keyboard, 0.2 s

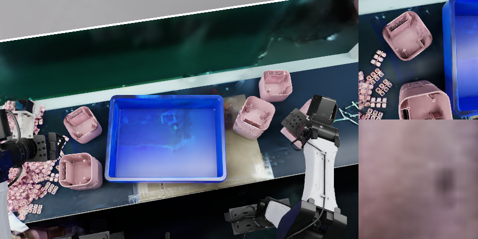R 404 932 274, 25 92 32, 71 5 -71, 86. L -350 762 192, 14 89 44, 99 -14 -3, 77. Camera 1051, 0 95 31, 100 0 0

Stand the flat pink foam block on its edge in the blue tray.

R> a9 r23 i2 j1 x40 L> d15 f1 w5 e2 l2 x1
